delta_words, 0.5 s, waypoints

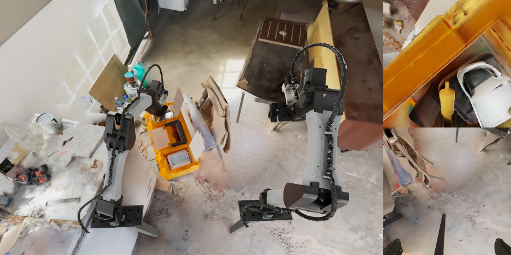R 320 616 429, 0 90 44, 100 -1 3, 93. L -196 916 655, 7 96 25, 92 3 -38, 9. Camera 926, -2 85 53, 100 3 0

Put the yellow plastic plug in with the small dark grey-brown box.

R right 0 tipaway 0 L down 3 away 1 tipaway 0 close 9
